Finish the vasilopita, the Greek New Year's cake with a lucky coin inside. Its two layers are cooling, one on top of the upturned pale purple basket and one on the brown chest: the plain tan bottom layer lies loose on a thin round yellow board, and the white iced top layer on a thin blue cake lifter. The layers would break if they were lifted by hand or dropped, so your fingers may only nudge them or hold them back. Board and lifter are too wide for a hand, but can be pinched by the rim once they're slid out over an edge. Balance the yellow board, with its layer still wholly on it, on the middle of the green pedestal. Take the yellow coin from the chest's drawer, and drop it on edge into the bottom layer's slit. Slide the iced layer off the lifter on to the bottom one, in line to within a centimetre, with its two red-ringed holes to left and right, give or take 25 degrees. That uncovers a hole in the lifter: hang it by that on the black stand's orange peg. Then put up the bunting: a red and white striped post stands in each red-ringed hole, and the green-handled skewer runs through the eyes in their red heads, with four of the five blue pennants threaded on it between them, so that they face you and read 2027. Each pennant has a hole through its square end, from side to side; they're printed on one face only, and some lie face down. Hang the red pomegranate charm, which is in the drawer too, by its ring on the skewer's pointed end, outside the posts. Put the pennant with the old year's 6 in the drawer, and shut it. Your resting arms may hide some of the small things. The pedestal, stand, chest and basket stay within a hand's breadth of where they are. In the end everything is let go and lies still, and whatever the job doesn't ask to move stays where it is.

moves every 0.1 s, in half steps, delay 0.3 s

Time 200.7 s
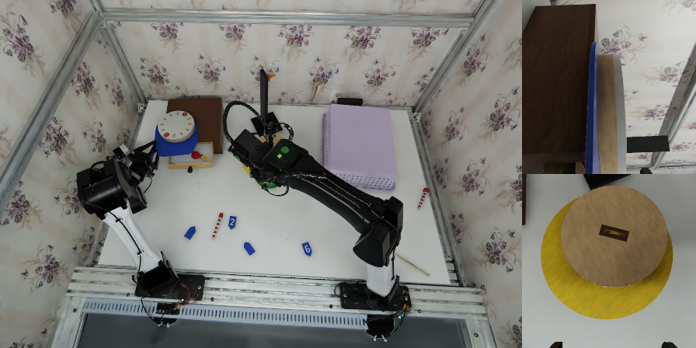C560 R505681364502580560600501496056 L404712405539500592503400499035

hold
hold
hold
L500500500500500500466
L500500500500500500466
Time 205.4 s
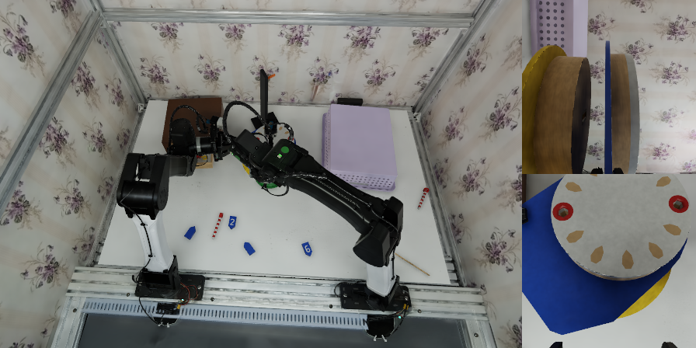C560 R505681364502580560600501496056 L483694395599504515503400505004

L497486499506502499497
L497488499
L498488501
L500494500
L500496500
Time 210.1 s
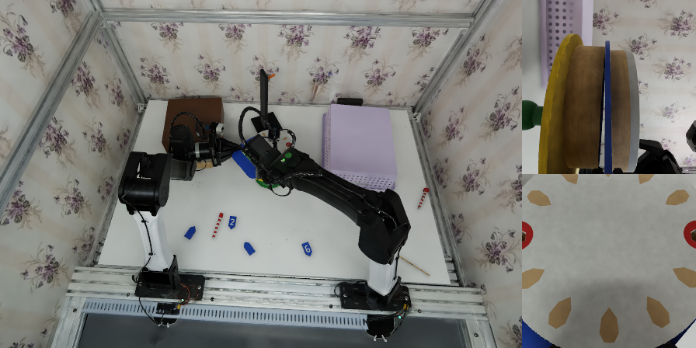C560 R508698374498579561600502500056 L481699392599503513503400506004

R497504506 L497490451
R497504506 L498490448506502499497
R497504506 L499490450506502499497
R497506506 L499492450506502499497
R498510504 L497492451507502500497
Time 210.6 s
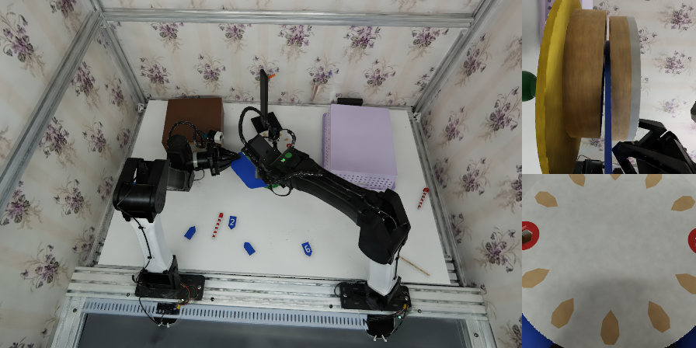C560 R508698374498579561600502501056 L481699382599503514502400506004

R499512503 L499492450507502500497
R500510500 L499492450507502500497
R502510499 L499494450509504499497
R502510499 L500496452509504499497
R503512498 L500496452509502499497
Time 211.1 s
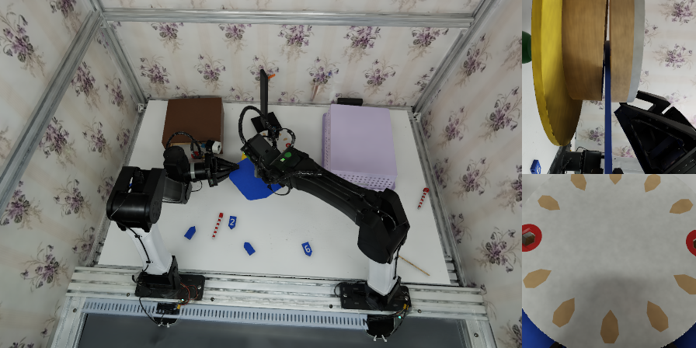C560 R507698375497579562600503500056 L480699373599503514502400507004

R503514498 L501494449507502500497
R505512497 L501496449507502500497
R504512495 L502496451504502500497
R504512495 L501500465
R504512495 L500500477
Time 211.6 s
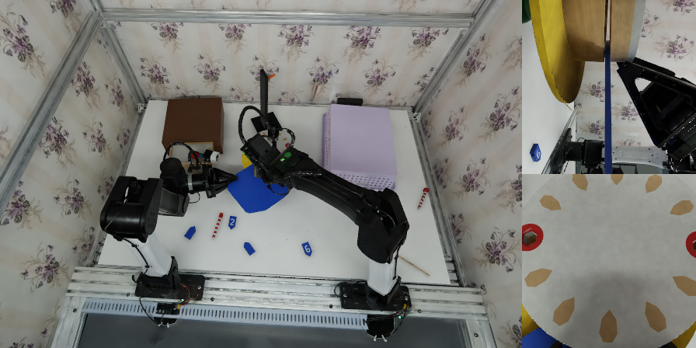C560 R507698375497578562600504500056 L479699363599503514502400507004

R506512494 L500500484
R504510495 L501502481
R503506498 L501502486
L502500492
hold
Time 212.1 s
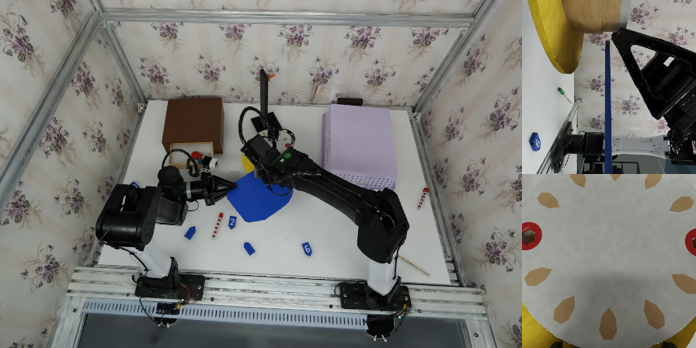C560 R507700375498579561600503500056 L479698356599503514502400505004

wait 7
R503500489499502498500
R507500480498502497500
R508484474497502495500
R509466472495500496500 L500504500
R495436480501494502500 L497502490498500501497
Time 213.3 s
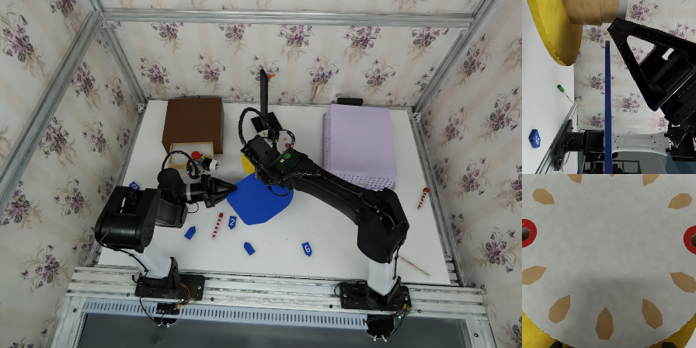C560 R508700375498579561600502500056 L480698355599503513502400504004

R480410489507488508500 L494498481496500500497
R474394519522470522500 L492496477489500502497
R475386542534452531500 L493496476483500503497
R505384562549430537500 L494474485480498505497
R532374588562414543500 L496456489478494506497
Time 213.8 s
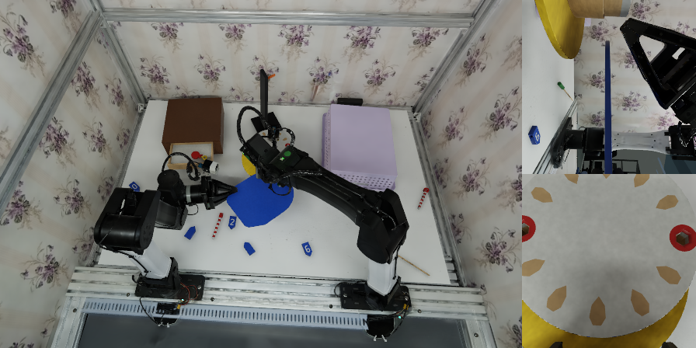C560 R508696374499579561600499502056 L480698353599503513502400505004

R551378593568406546500 L500444504486486515497
R550374591573400548500 L505444525493480525497
R546380580575398547500 L511444547502466540497
R546384568574396545500 L514448557505458553497
R551392565571398544500 L518434572518444568497
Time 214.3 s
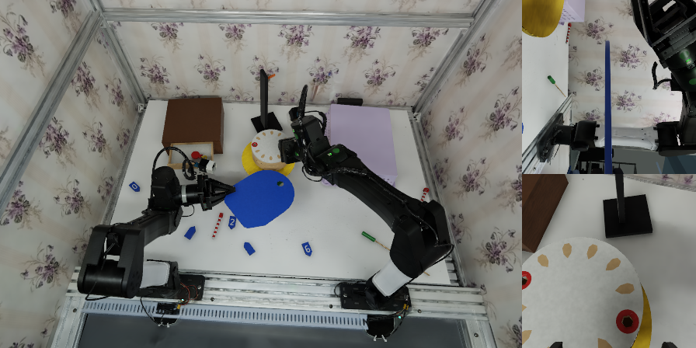C560 R525686392461560570591514539056 L479685351598507518506400505004

R556410565568400542500 L517416587530434580497
R560412569564408539500 L520404592540428586497
R566406566564414535500 L516402597548424588497
R550416547553432525500 L517420603548420588497
R537432532540450518500 L517430606551418589497
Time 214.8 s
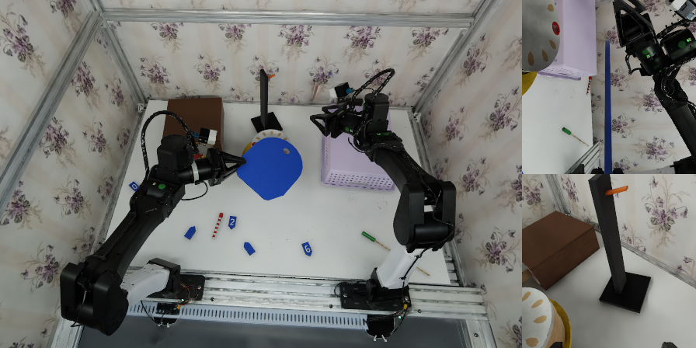C560 R544679413424527560565518574056 L488664361586528542534406493004

R508452502524466509500 L518438605554416587497
R493462492514480504500 L521434601559416584497
R486470483507486500500 L527446595562416580497
R487472485505488501500 L534452591563416577497
R488472486505488501500 L540478586561416574497
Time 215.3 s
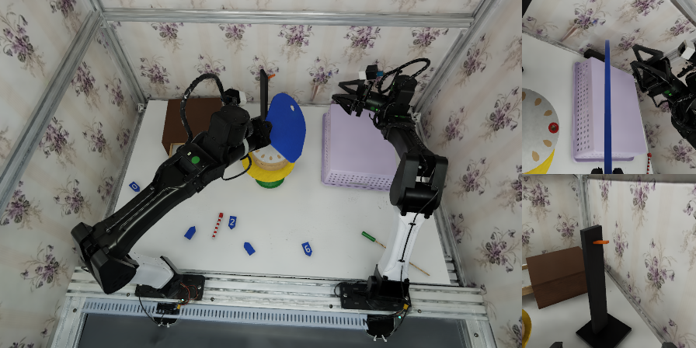C560 R557672428410503543543505590056 L504646375547540579577437486004

R488472486505490501500 L546494580559418567497
R488474486505490501500 L538520566550430555497
R489474488505490501500 L531536554541440543497
R490476490504492500500 L516536537530456529497
R491482492503494501500 L512532525523468519497
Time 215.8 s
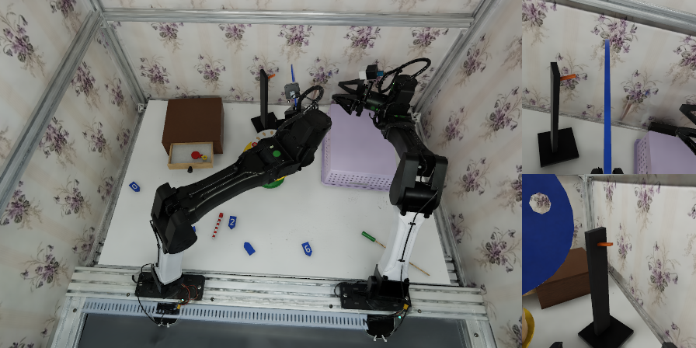C560 R556671427409502541541504591056 L524650393493515599599487509004

R493492495 L501512513512480509497
R495500496 L496504505505488504497
L494498501501494502497
L497498502
L498498504
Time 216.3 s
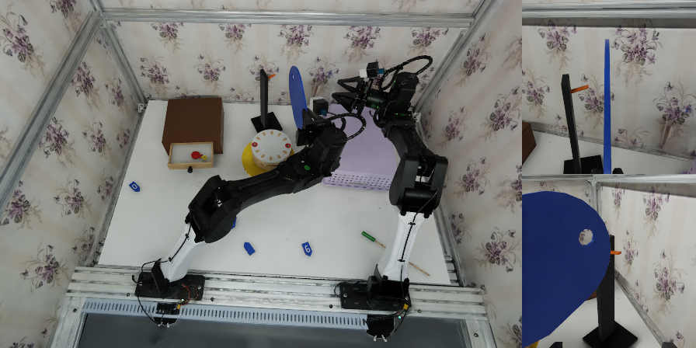C560 R555668426407501537537502593056 L529660399477501597597501523004

L498498504
L498498504
hold
L495508524503500501497
L492520546503504498497
L488534567502506499497
L481548580501506502497
L479552581499506503497
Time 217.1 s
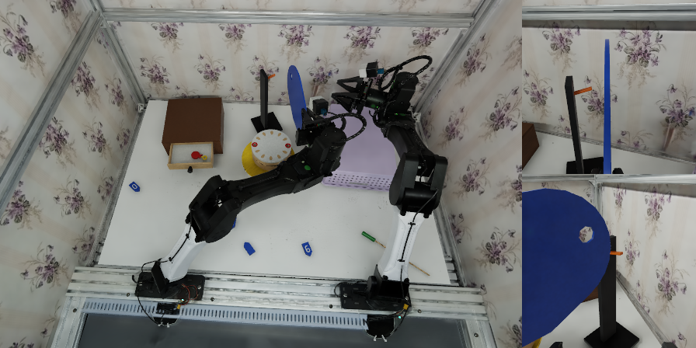C560 R555668426407501537537502593056 L528660400475499597597500525004

L484552576499508503497
L489542562500508500497
L490532552502508499497
L487520533502506499497
R500496500 L482514517
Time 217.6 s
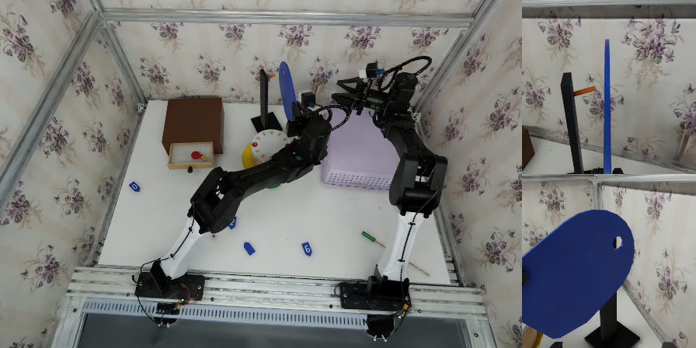C560 R555669426407501537537503593056 L523668413475500597597502525004

L488510507
R500496500 L492510502498504501497
R499496498 L497492502
L497486502
L497486502
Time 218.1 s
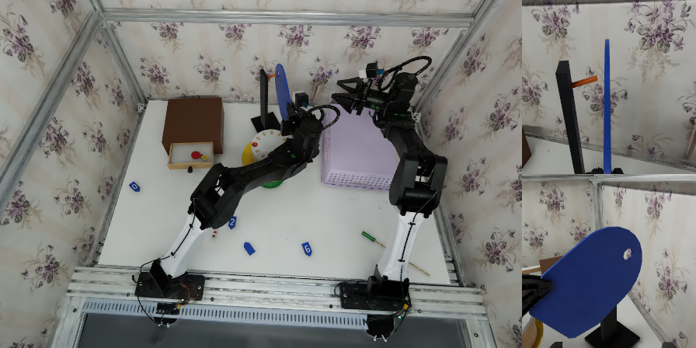C560 R555669426407501537537503593056 L520674418476501597597503524004

L497486502
L494488501
L494488501
L493488500
L496484498
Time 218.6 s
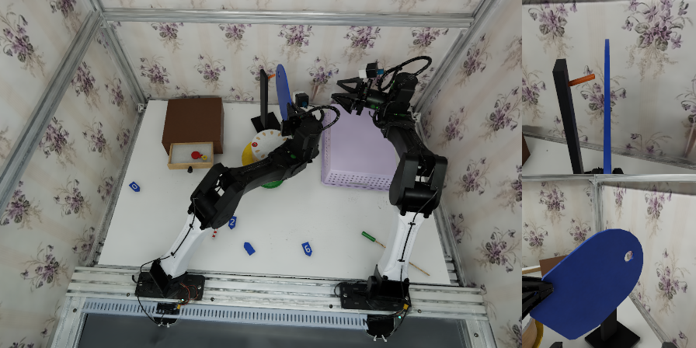C560 R555669426407501537537503593056 L520675418477501597597503523004

L498484497
L498490497
hold
hold
L502506499
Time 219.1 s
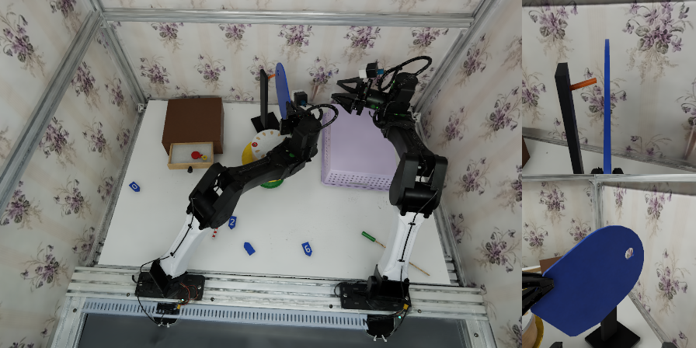C560 R555668426407501537537503593056 L519673418477500597597503523004

L500506500
L502504499
L502504499
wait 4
L499504498
L498508497502500499497
L493508495
L490502494
L487494494
L484482493506500494497
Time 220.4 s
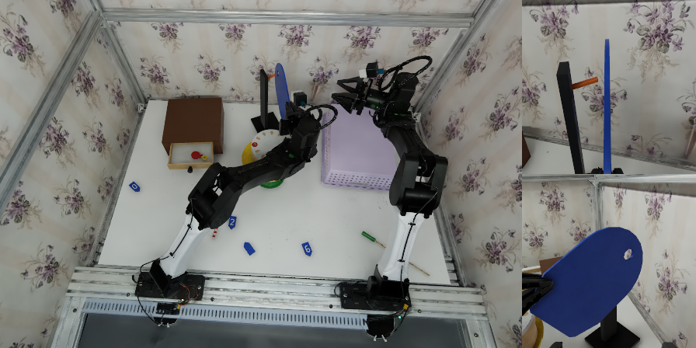C560 R555668426407501537537503593056 L519674418477501597597503523004

L483476494506500494497
L481476495506500494497
L482480497506500494497
L480486498
L484488500
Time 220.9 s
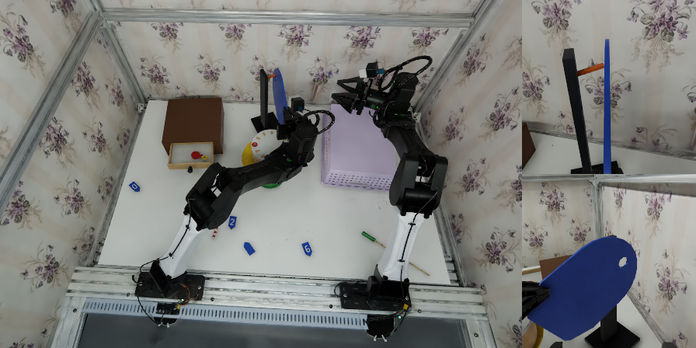C560 R555668426407501537537503593056 L517677416477502597597504523004

L483484503
L487482505
L487482505
L487482505
L487482505
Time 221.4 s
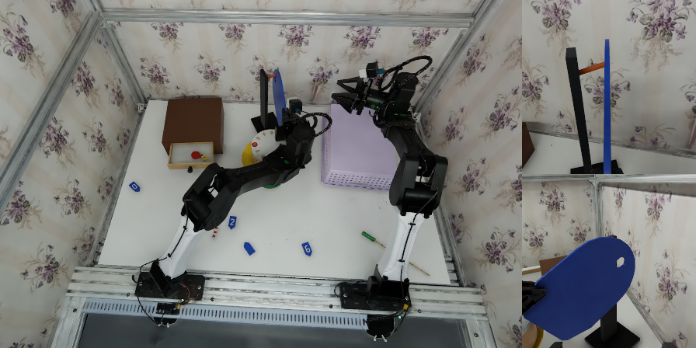C560 R555668426407501537537503593056 L516678415479501598598504521004

L486482503
L488484502
L489486502
L489492502
L493498500
L505506497
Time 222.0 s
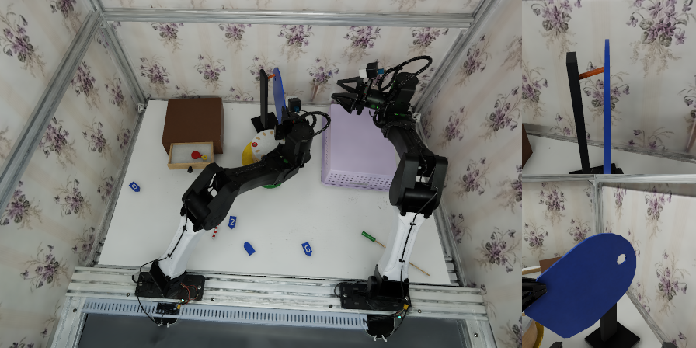C560 R555668426407501537537503593056 L516676416479500598598502521004

L511510496496504505497
L510510497496502505497
L510508497
L508508498
L506506499
L506504499
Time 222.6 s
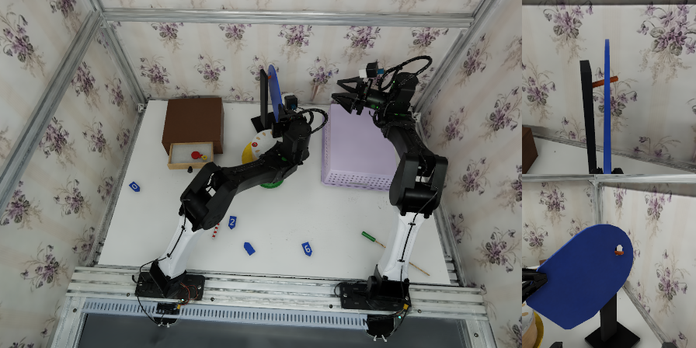C560 R555668426407501537537503593056 L513674416476499597597500524004

L506502499
L504502500
L504500500
hold
hold
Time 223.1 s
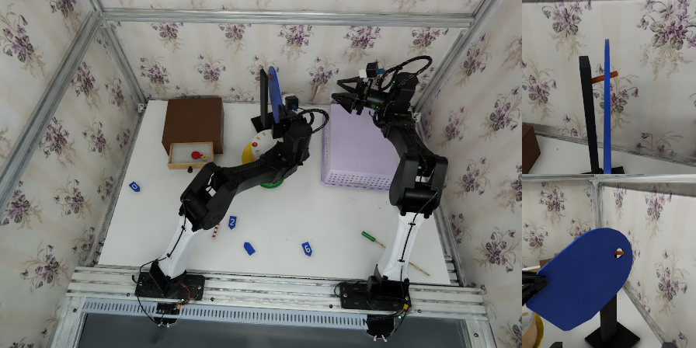C560 R555668426407501537537503593056 L513675416476501597597503524004

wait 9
L496502500502502499497
L492504498
L485508495
L479514491
L482510492
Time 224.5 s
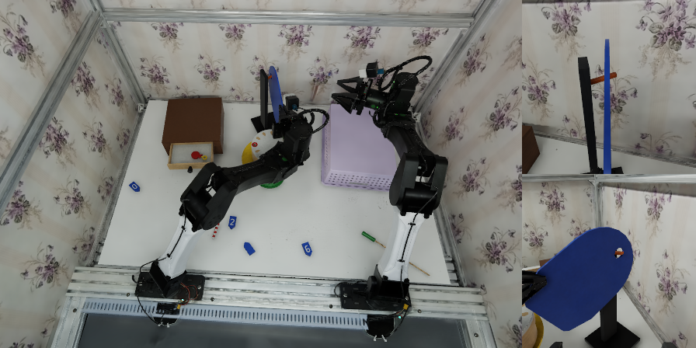C560 R555668426407501537537503593056 L514675416477500597597501523004

L487498494
L489498497
L489498497
L489498497
L489498497
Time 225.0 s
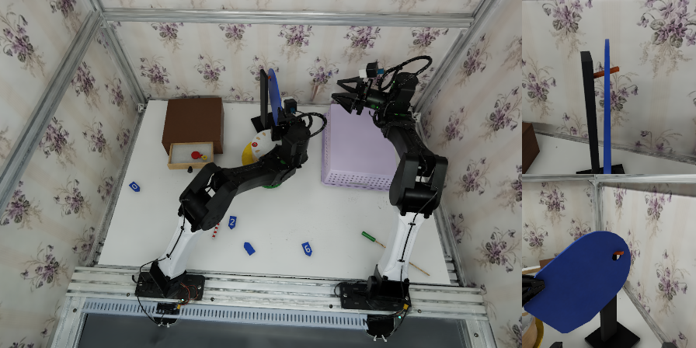C560 R555668426407501537537503593056 L513677415477500597597501523004

L492498498
L494498501
L494498501
L496498500
L496498500
hold
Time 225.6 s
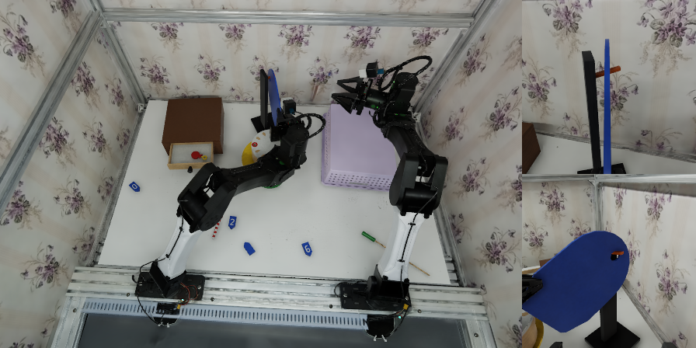C560 R555668426407501537537503593056 L512677415478500598598502522004

hold
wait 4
R523532487480512493471 L500500500500498500525
R547564473460526486471 L500500500500498500525
R582584442438542480484 L500500500498498501518
R612584418430552474500 L503506501
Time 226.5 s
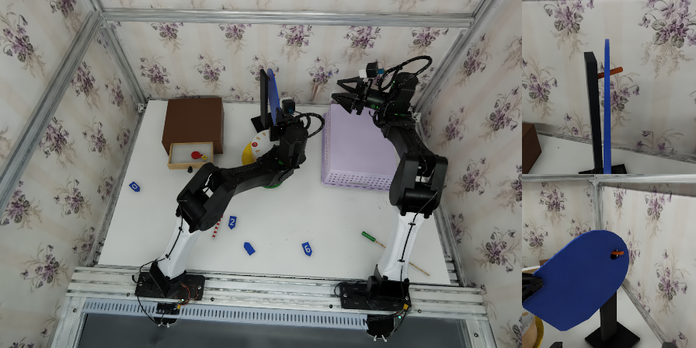C560 R555669426407502538538504593042 L511676415478500597597501522010

R632580404426558471500 L501510502
R636582399425558469500 L498510501497496502500
R628590397421556471500 L502504476
R623596393418556473500 L507496448
R624598390418556473500 L511504427493498504500
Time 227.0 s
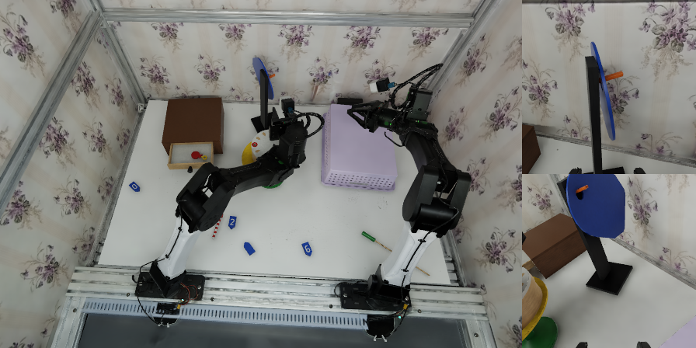C560 R571681413422529556563529572027 L511675415478499597597501522028

R625592385419558475500 L519512413487502505500
R625584385421558474500 L501528417471504510500
R626580382422560476500 L477544423456506511500
R624574383422560476500 L450552420441508513500
R625568385422562476500 L433560416432508514500
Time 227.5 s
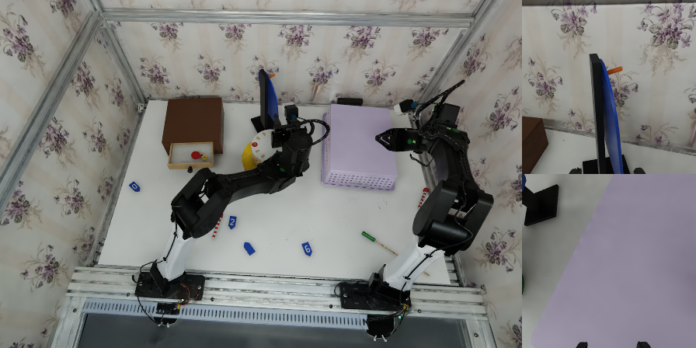C560 R599698392456571555590539522027 L514673403479503598598503521028

R625564389423562475500 L424576396417514513500
R626568393424562477500 L418588381407516514500
R617576398426558480500 L411592360396520511500
R609574405431554484500 L401588347389522508500
R583556432448540490500 L397592345388522506500
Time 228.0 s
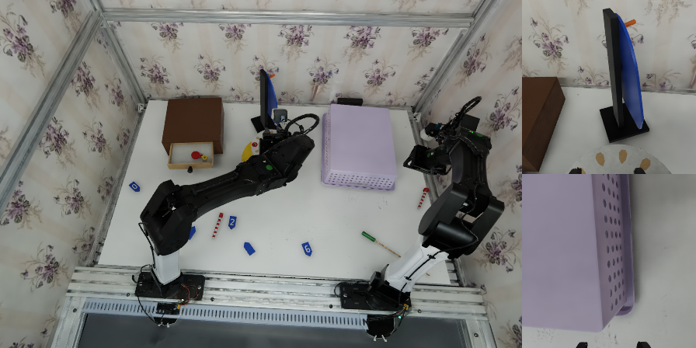C560 R620708374484593532594524477027 L504674390485532594599510513028

R558542453465530495500 L399594348390524505500
R530524471478516499500 L407610353394526508500
R513514486488508502500 L409622354397528509500
R507510492493506504500 L415630360402530510500
R505510493493504504500 L419626367407530507500
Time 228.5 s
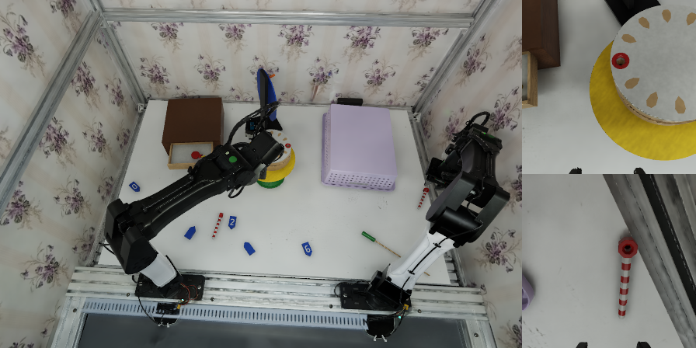C560 R637718362499600503585503448027 L485684365498581558599509491028

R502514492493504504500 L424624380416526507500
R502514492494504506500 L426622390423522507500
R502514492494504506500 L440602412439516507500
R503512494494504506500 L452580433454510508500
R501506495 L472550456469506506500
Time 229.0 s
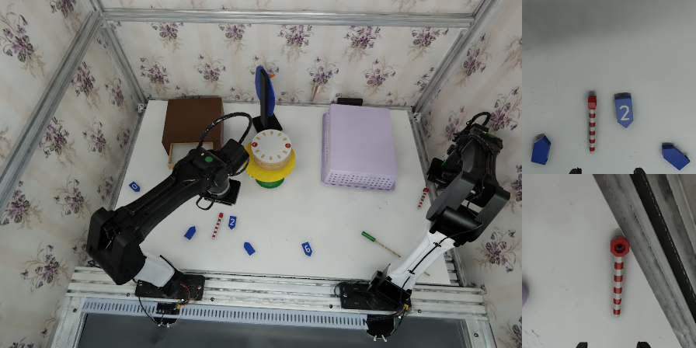C560 R638718362500600503585502447027 L469705346499599514597504477028

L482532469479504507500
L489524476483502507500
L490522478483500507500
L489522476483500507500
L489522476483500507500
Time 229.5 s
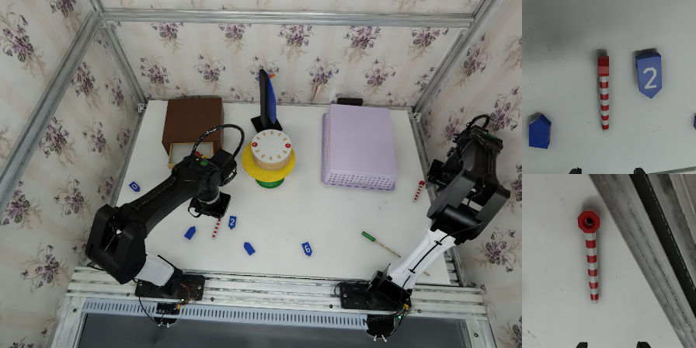C560 R638720361498600500584502446027 L462714339498600498596501472028

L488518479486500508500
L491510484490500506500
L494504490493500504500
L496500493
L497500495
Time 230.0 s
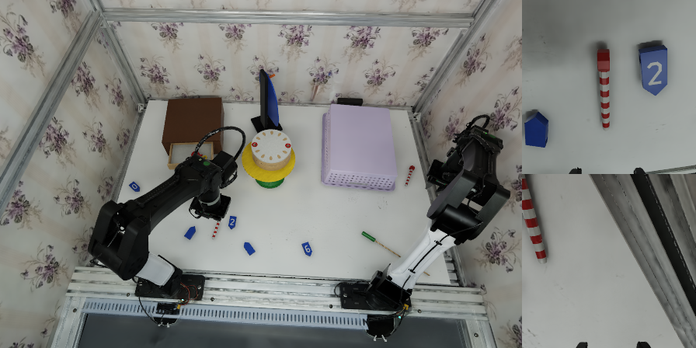C560 R638719360497600499584502446027 L462717337496600493596502472028

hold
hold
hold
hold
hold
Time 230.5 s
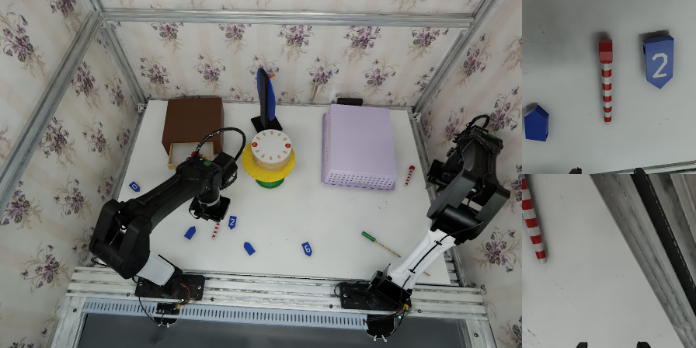C560 R638719360497600499584502446027 L461717336495599490596502472028

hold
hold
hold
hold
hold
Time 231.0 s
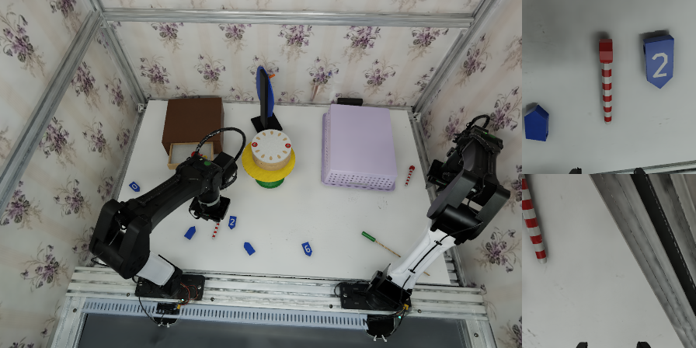C560 R638719360497600499584502446027 L461717336495599490596502472028

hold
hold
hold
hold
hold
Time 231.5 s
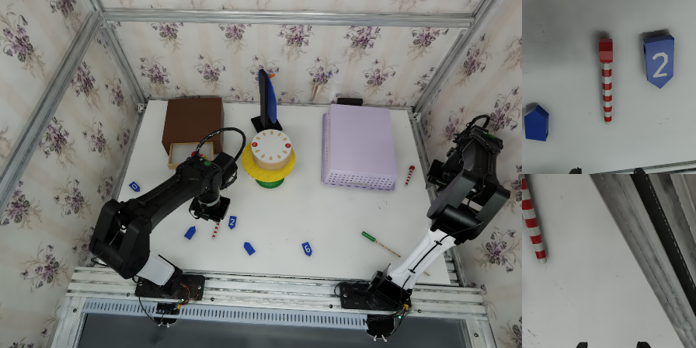C560 R638719360497600499584502446027 L461717336495599490596502472028

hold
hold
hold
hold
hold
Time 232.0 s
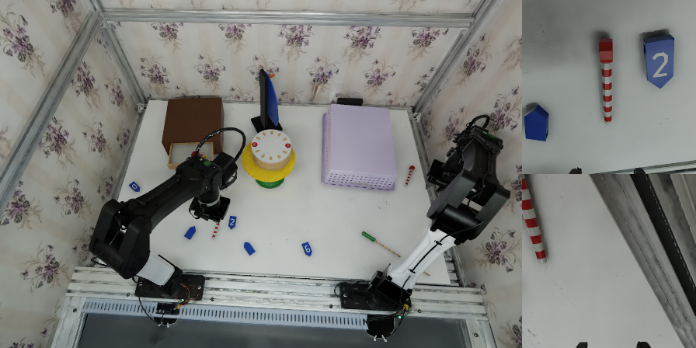C560 R638719360497600499584502446027 L461717336495599490596502472028

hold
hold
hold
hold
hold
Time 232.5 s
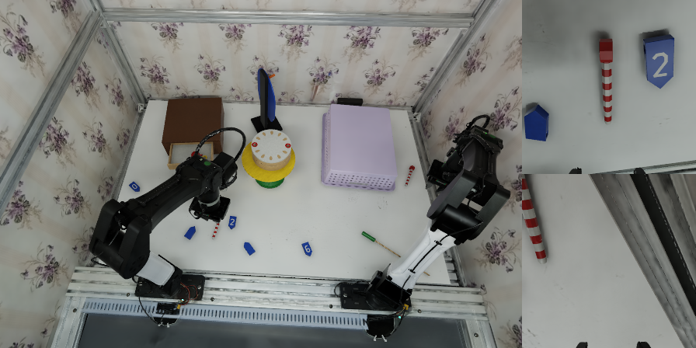C560 R638719360497600499584502446027 L461717336495599490596502472028

hold
hold
hold
hold
hold
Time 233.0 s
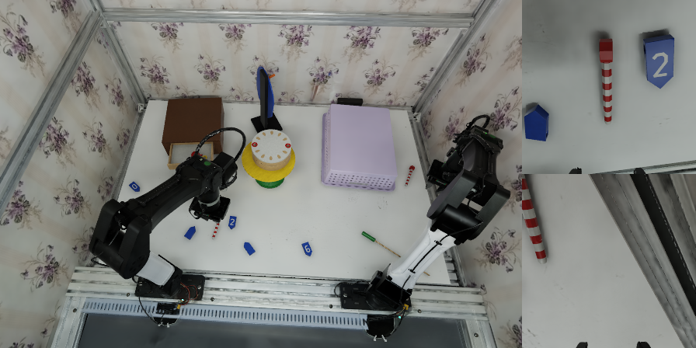C560 R638719360497600499584502446027 L461717336495599490596502472028

hold
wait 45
R491500521498500501500
R480500541495498503500
R469504575493496504500
R455522595488492507500
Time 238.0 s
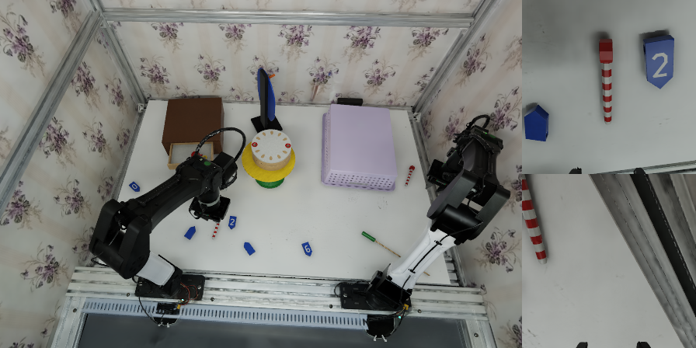C560 R638719361498600500584502446027 L461717336495599490596502472028

R455534583486492508500
R465534564488494507500
R480528525488498507500
R487524505489500504500
R490526490489500504500
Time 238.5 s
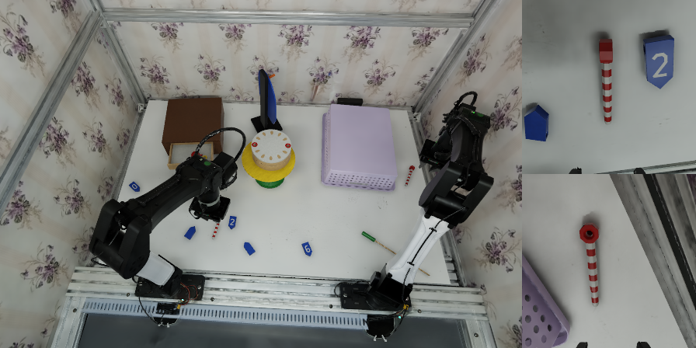C560 R635717382500600504587502451027 L461717336495599490596502472028

R490530487489500504500
R491530489489500504500
R491530489489500504500
R491530489489500504500
R494528490489502504500
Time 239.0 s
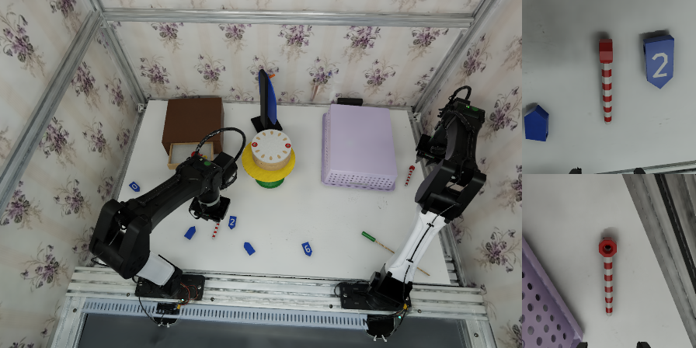C560 R634716384500600505587502451027 L461717336495599490596502472028

R495524491490502503500
R496514493495500503500
hold
hold
R500496500
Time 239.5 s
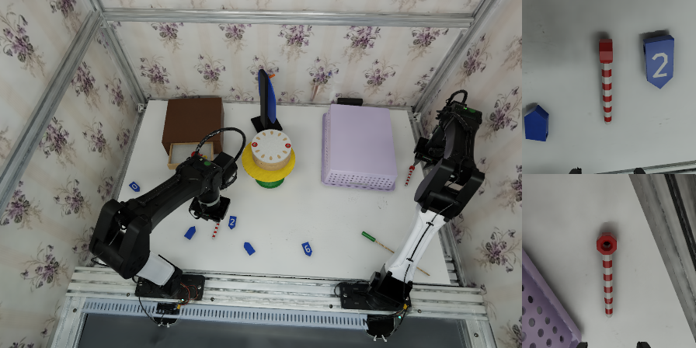C560 R633720382498600500587502450027 L461717336495599490596502472028

R500496500
R500494500
R501492502
R502492503
R502492503
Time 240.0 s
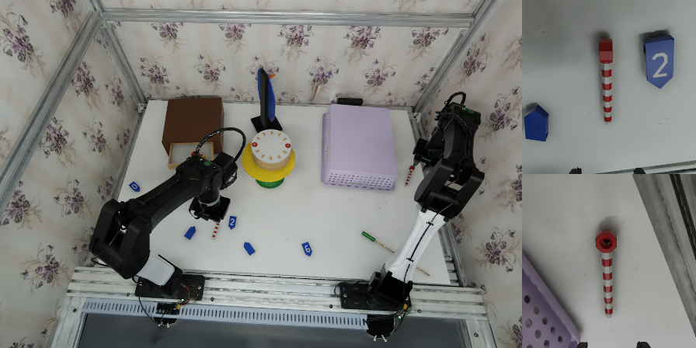C560 R633721382497600499587502450027 L461717336495599490596502472028

R502492503
R502492503
R502492503
R502492503
R502492503
